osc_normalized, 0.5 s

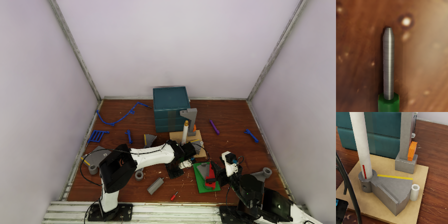R 179 -183 190, 86 41 -31, 42 -91 -1, 44. L 180 14 36, 0 1 -100, -93 -38 -1, 40. Camera -110 35 874, 64 1 -77, 2 -100 0

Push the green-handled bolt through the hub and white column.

[0.000, 0.000, 0.000, 0.000, 0.000, 0.000, 0.11, -0.004, 0.011, -0.025, 0.010, 0.013, 0.001, 0.17]
